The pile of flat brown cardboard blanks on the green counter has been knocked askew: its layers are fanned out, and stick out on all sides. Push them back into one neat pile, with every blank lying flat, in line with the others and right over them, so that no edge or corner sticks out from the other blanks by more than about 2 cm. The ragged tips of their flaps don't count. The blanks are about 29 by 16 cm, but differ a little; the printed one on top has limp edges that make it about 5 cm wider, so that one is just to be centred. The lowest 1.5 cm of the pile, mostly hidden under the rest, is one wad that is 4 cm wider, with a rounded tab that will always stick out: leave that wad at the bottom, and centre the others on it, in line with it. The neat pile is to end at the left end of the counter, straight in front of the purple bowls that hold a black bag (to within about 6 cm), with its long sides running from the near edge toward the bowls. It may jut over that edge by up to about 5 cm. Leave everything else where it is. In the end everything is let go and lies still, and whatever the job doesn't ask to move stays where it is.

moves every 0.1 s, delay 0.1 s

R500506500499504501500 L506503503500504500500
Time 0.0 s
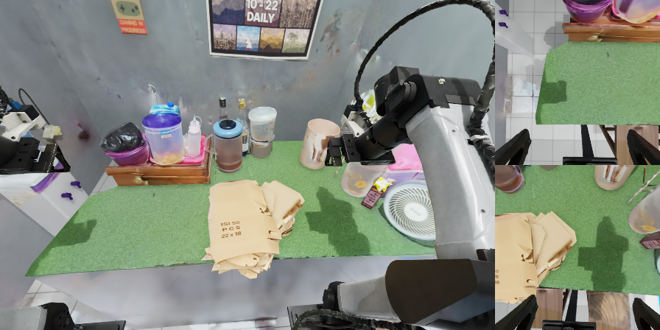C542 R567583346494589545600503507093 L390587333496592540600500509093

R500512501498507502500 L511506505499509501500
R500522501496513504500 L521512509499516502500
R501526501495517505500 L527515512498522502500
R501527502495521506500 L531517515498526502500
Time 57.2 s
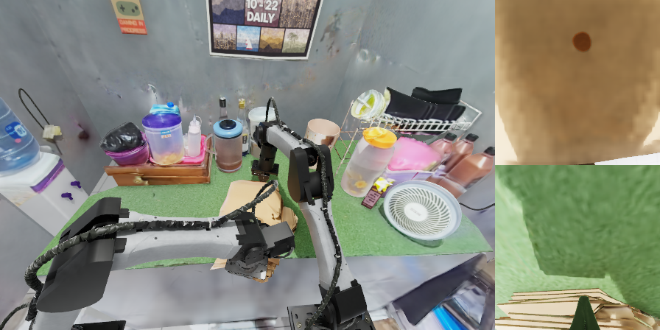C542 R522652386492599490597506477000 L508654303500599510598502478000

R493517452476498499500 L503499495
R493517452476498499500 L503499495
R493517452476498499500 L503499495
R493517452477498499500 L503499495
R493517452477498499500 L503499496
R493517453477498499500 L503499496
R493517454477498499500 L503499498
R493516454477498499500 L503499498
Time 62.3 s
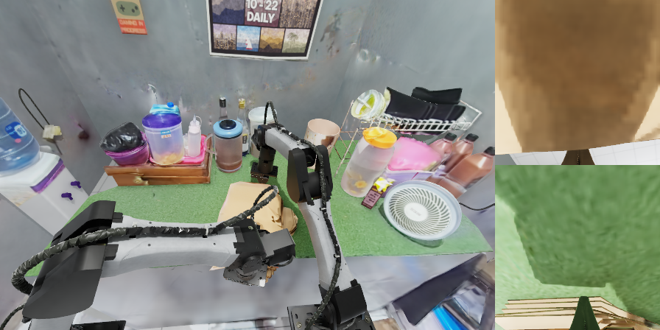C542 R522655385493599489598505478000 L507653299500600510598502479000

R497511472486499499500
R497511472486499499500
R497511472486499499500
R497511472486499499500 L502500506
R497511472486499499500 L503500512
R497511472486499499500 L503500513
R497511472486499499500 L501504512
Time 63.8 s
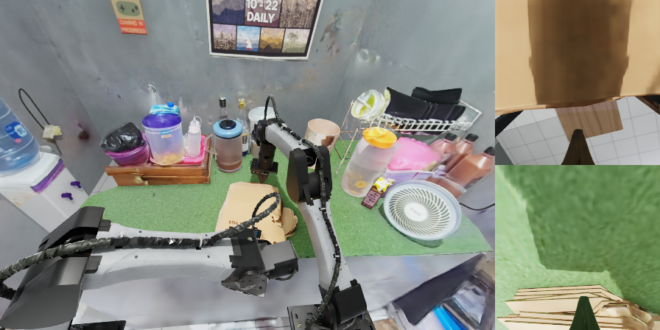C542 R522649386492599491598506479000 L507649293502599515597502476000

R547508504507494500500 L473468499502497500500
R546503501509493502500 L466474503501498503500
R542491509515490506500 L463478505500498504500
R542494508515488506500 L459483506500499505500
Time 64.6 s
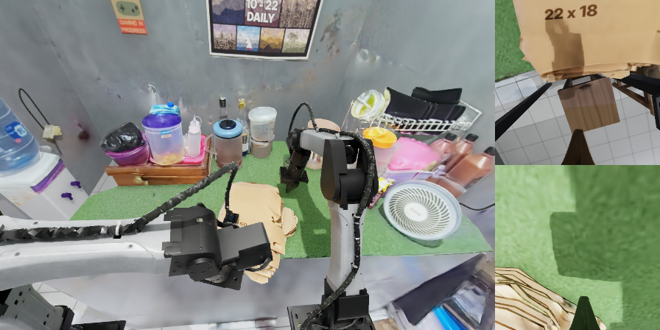C542 R548651377487599494599513490001 L494629293507598519598497479000

R525496496512485508500 L460498504499501505500
R526494493513485508504 L458495505500501504500
R526494490514485508510 L457495506500501504500
R524496484513484507506 L454497506499500505500
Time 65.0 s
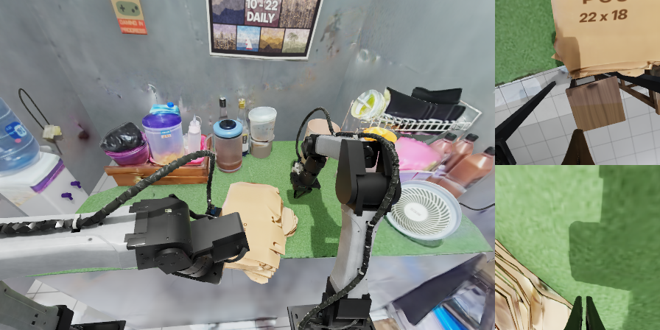C542 R555651370479598496598521503009 L483626295506598519598498480000

R519495484513483507513 L452497507499500505500
R515495486514483507513 L451498507500500506500
R512496485514483507507 L449498506500500506500
R509497494512486505500 L463501503499501506500
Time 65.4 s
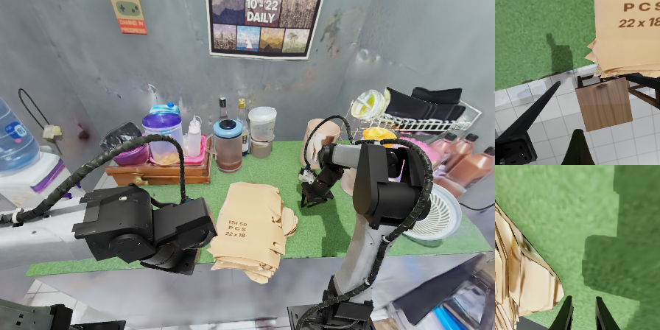C542 R560650359472596498595528517024 L469622297505598520598499482000

R505497498512487505513 L462502504499501506500
R501498499512487505513 L460503504499500506500
R499498493512486505507 L452502506499499506500
R500497498511489504500 L462502503499500505500
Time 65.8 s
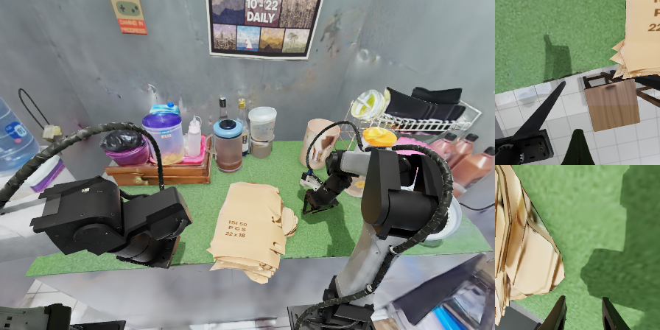C542 R561650353467595500590531529036 L458620299503598521599501485000

R500497499512489503517 L463502503499501506500
R499499498513489503517 L460504503499501507500
R498501492513488504509 L453503505499500507500
R499499498512491503500 L463503503499501506500
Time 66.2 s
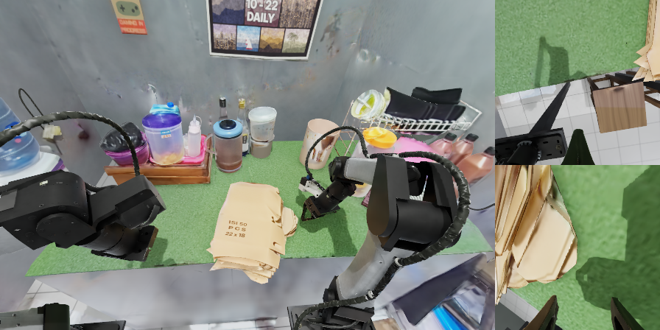C542 R559650347464593501586532541052 L446617302501597523599502488000

R499499500513490503518 L464503502498502506500
R499500500514489503518 L462504503498502506500
R498502495515488503510 L454504505498500506500
R499501500513491502500 L466504501498502505500
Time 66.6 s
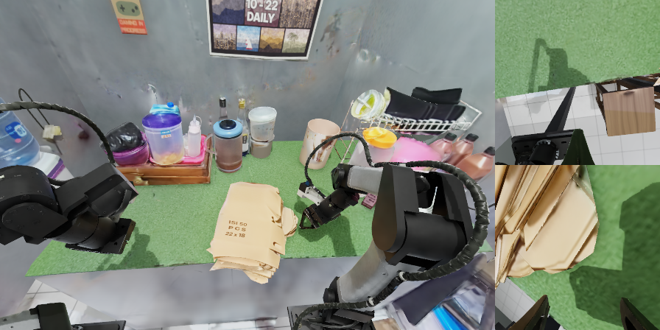C542 R558651341461592504580532551070 L433615304497597525600505493000

R499501502514490502514 L469504501497504505500
R499501504514490503514 L467505502496504505500
R498503500515489503508 L459505504497502505500
R499501504513491502500 L471505501497504503500
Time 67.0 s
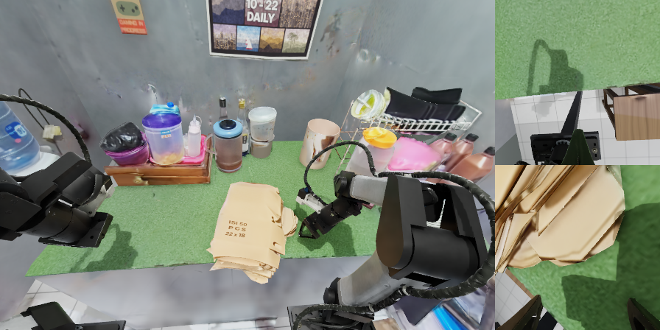C542 R556652337459591507574529560083 L421613307492596526600509497000

R499501507514490502505 L473505501497506502500
R499501510514489502505 L471505504497506502500
R499503508515488503500 L464504507498503501500
R499501509513490503500 L476504506498505500500
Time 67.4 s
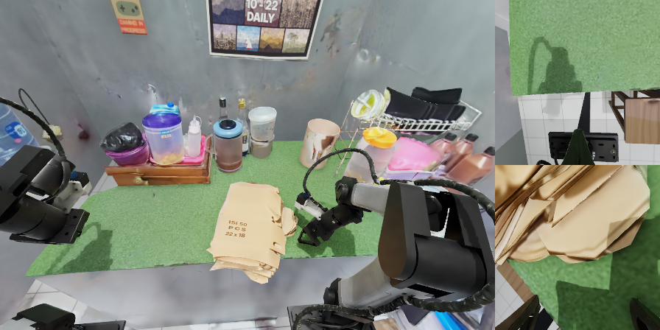C542 R555653334456589510567526569088 L407612307487596525599513502000

R498501511514489503500 L478503509500507500500
R496501513516487503500 L475501512501507500500
R495502513516486503500 L470499514502505500500
R493503513517485504500 L467498517503505500500
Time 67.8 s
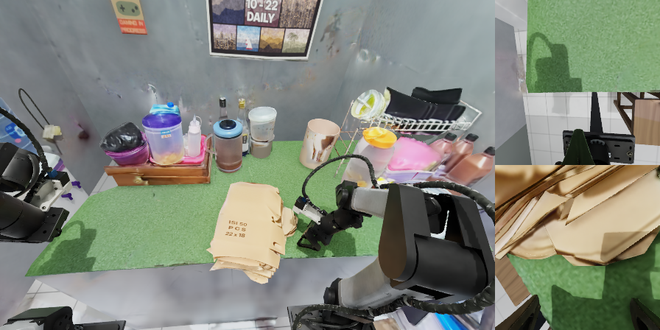C542 R553654333452587512559521578088 L396613307484596523599516504000

R491503514518484504500 L466496520504506500500
R492503513516486504500 L471495520505506500500
R491503513514488503500 L473495520506506501500
R492503514512491503500 L477495519506506500500
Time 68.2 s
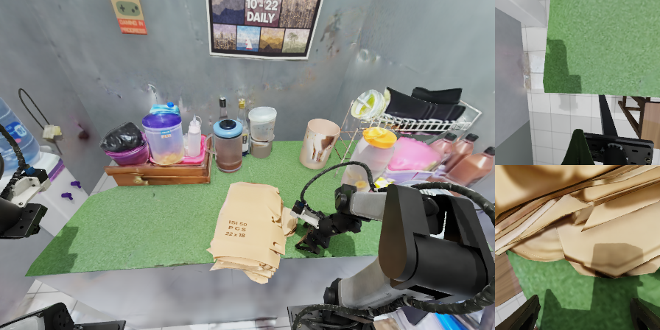C542 R550655334448584516547513587088 L385612309482596522598517507000

R492504513510492503500 L477495518506505500500
R493503511508494503500 L483496517505505500500
R494502511506496502500 L486497517505505500500
R494502510505498502500 L488497516505504500500
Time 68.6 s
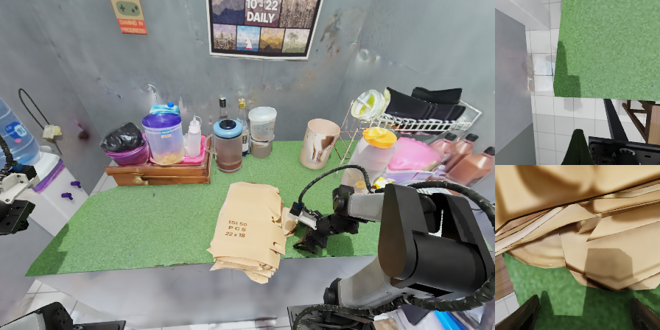C542 R548656335446583517541508591088 L378611310481595523598518507000

R494502510504499502500 L487497515505503499500
R495502509503500502500 L488497514505503499500
R495502510503500502500 L489497514505503499500
R497501510503501502500 L492498513505503499500
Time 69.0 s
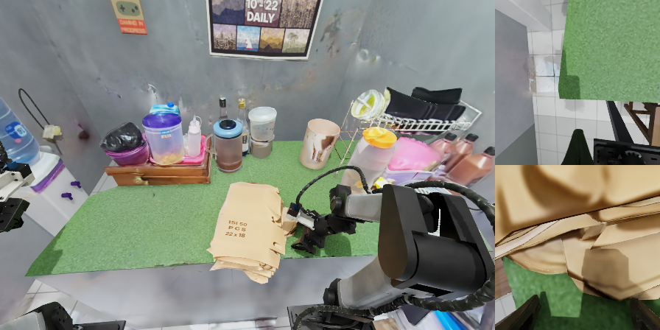C542 R546656335446582517539506592088 L374611311480595523598519507000

R496502509503501502500 L492498513505503499500
R495502509502501502500 L491498513505502499500
R495502509502501502500 L491498513505502499500
R497501510503501502500 L494498513505502499500
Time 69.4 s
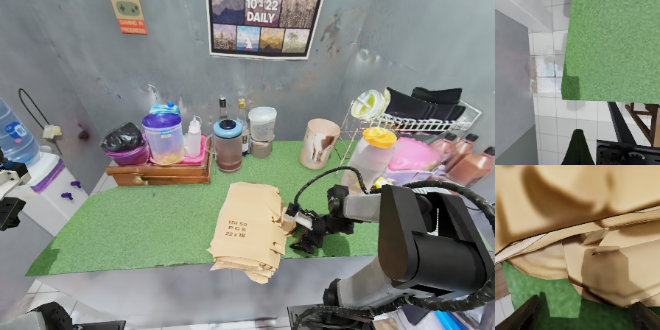C542 R545656336446582517538506592088 L372610312480595524598519507000

R499501509503501502500 L496499512505503499500
R500501508502501502500 L497499512505503499500
R500501508 L497499512505502499500
R500500508 L498499511504502499500
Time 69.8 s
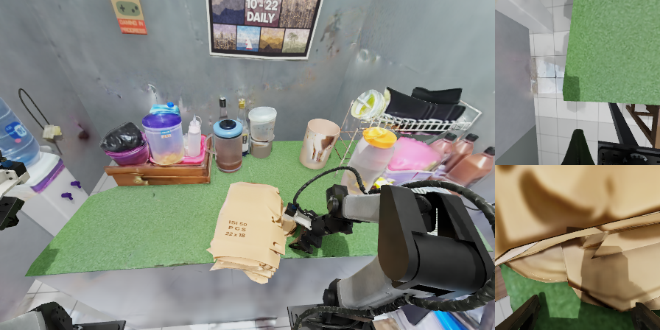C542 R545656336446582518539506592088 L372610312480595525598519506000

R500500508 L498500509503502499500
R500499506 L499500506
R500499505 L499499504
R501499503 L500499502
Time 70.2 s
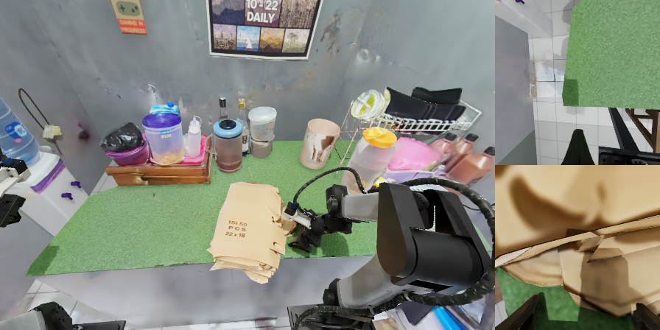C542 R544657337444581519539505592088 L371610314481594528598518505000

R501499503
R501499502
hold
hold
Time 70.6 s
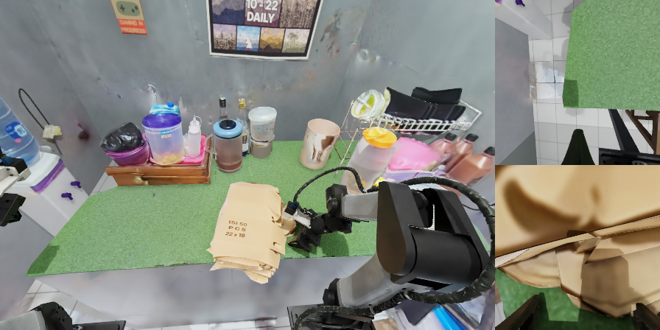C542 R544657338444581519539505592088 L371610315481594528598518505000

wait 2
R493500503500499499500
R486502505500498499500
R480504508500496499500
R477505510501496500500
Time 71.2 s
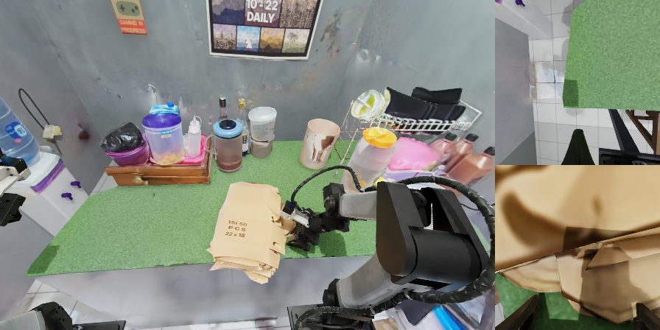C542 R542657338445582518538505592088 L371610315481594528598518505000

R472503510500494502500
R471500508499494502500
R463498510499491503500
R458497512500489502500
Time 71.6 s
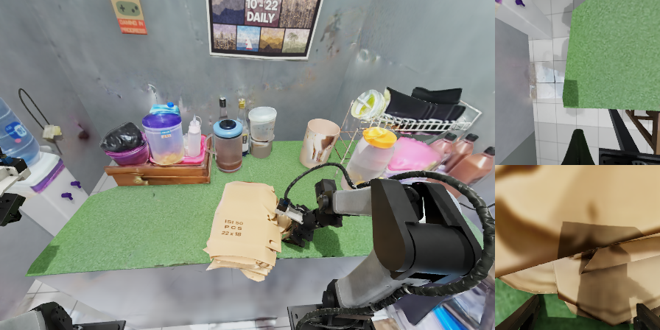C542 R538657342446583517535504594088 L371610315481594528598518505000

R459500508499490504500
R461501507499490504500
R459500508500489504500
R458498506499489504500
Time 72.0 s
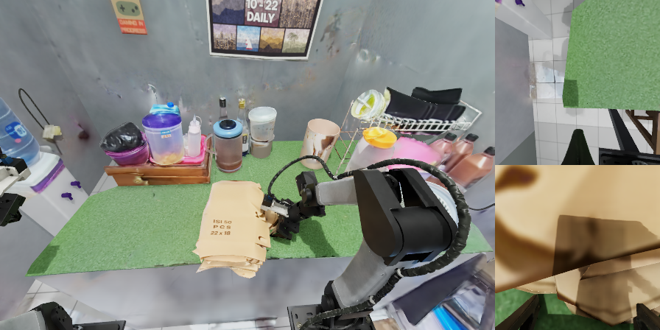C542 R527657346446583511525504597088 L371610315481594528598518505000

R467500501499492504500
R471502499499493504500
R473503498499493505500
R472502499499492504500
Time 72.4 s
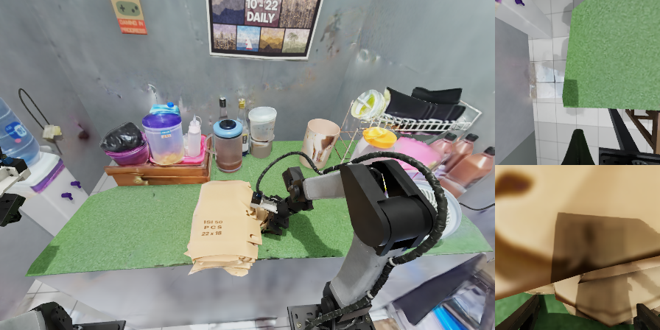C542 R519657349445583508519503598088 L371610315481594528598518505000

R473500498499492504500
R479499495499494504500
R482501494499495504500
R482501493499496504500
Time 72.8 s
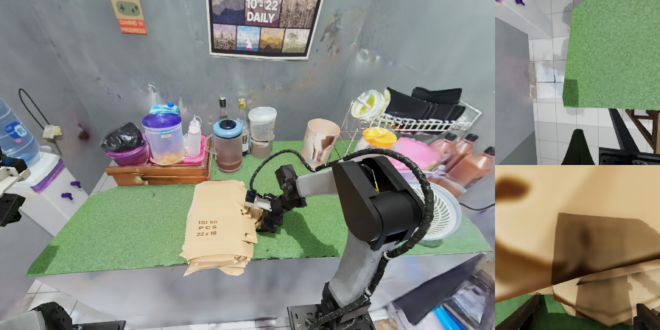C542 R515657350445583506515504599088 L371610315481594528598518505000

R479502493499495504500
R478502493499495504500
R478501494499495504500
R481500494499495504500
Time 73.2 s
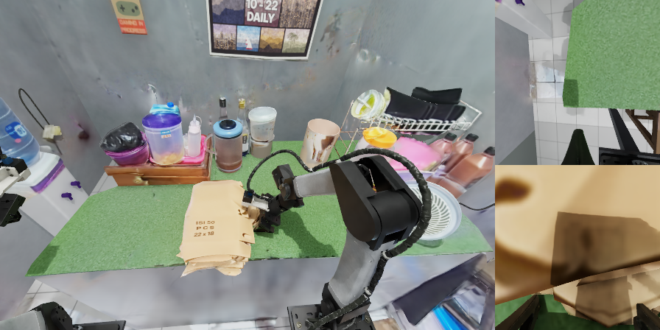C542 R512657350445583505515503599088 L371610315481594528598518505000

R484500494499496504500
R486500494499496504500
R487500494499496504500
R488500494499496504500
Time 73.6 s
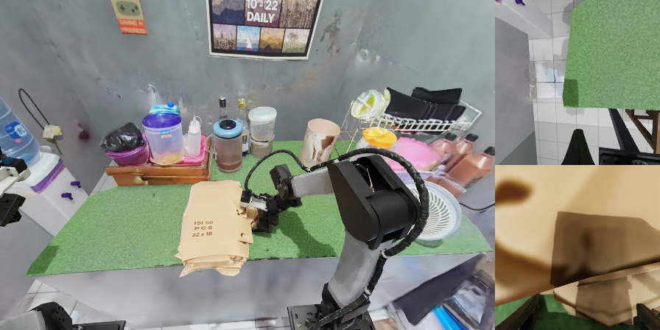C542 R511657350444583505514504599088 L371610315481594528598518505000

R500500500500500500500
R500500500
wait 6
R497500500
R494500500
R489500500
R484500500
R478501500
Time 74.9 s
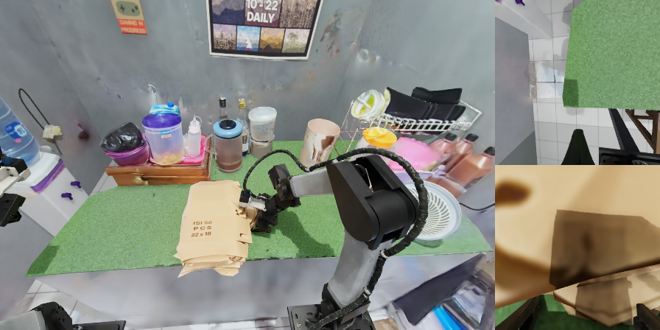C542 R510657350445584505514503599088 L371610315481594528598518505000

R474501500
R469502500
R467504500
R464504500500499502500
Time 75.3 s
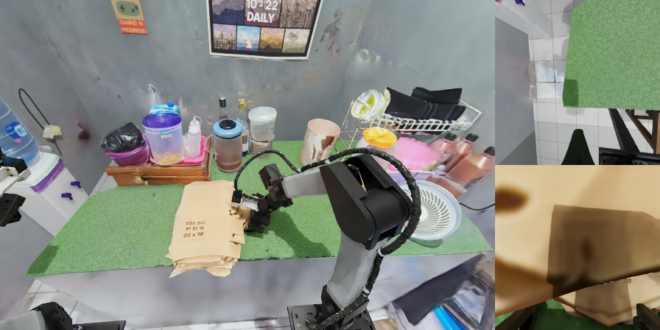C542 R503657349446584505514503599088 L371610315481594528598518505000

R463502500
R463504499
R463506498
R463503498
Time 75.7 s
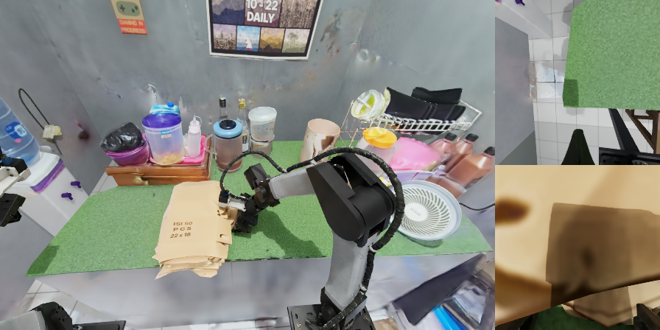C542 R494657349446584504513504599088 L371610315481594528598518505000

R463502498
R457504497
R451504499
R454502497
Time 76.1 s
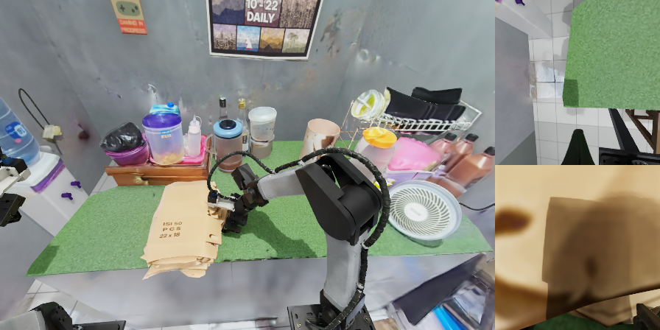C542 R483657349446584504513503599088 L371610315481594528598518505000

R462502498
R464500499
R463497499
R462496499
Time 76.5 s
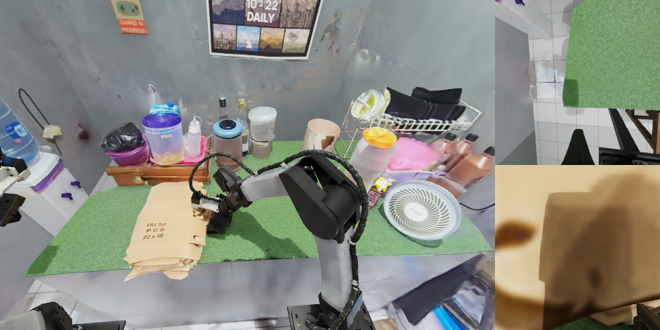C542 R472657347447584504513504599088 L371610315481594528598518505000

R461498499
R459500499501500503500
R459500499502500504500
R458498499502500504500
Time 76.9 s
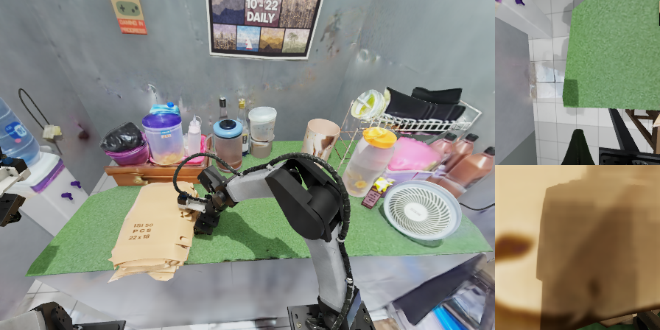C542 R463657346448585503513504599088 L371610315481594528598518505000

R459500499501500503500
R458501499501500503500
R458503499501500503500
R459505498501500503500
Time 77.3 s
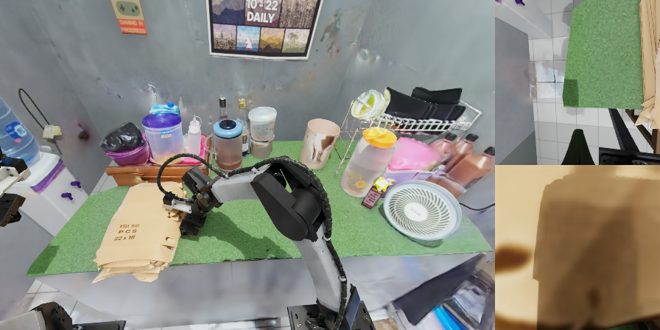C542 R451657346447585504513504599088 L371610315481594528598518505000

R460506498
R460505497
R461504497
R461502496
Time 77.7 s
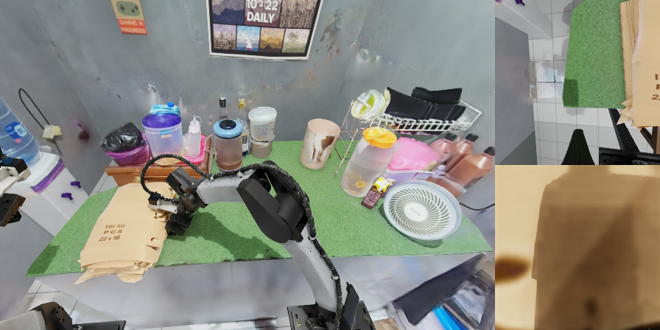C542 R439657346446584504513503599088 L371610315481594528598518505000

R463503496
R472505497
R475504497
R478503497
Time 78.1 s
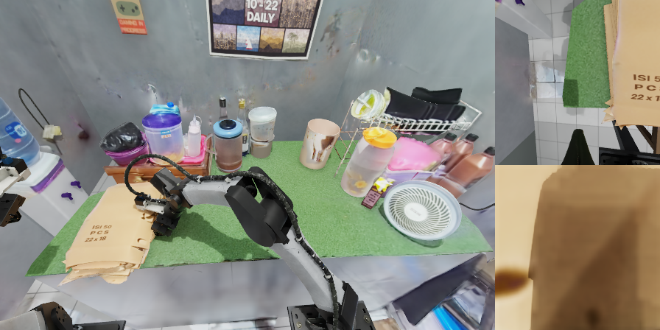C542 R431657345447584504513504599088 L371610315481594528598518505000

R477503498
R477503497
R480503498501500503500
R481505498501499503500
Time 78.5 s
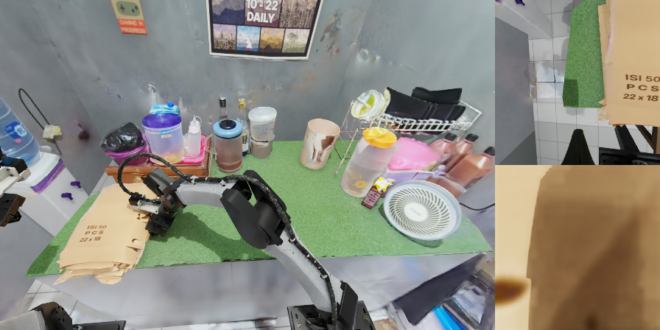C542 R427657344448585504514504599088 L371610315481594528598518505000

R481505498502499503500
R480505498502499503500
R480505498502499503500
R481505498502499504500
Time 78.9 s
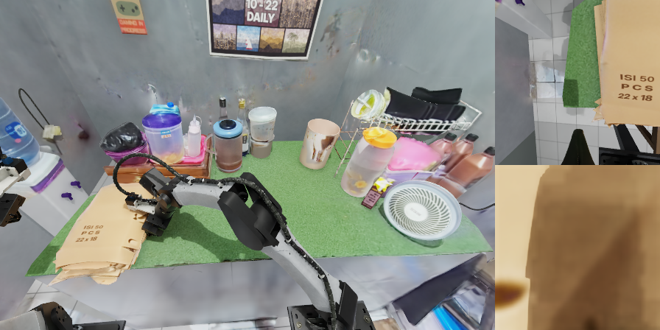C542 R424657344448585504514504599088 L371610315481594528598518505000

R484505498501499504500
R487507498501499503500
R487506498501499503500
R488506498501499504500
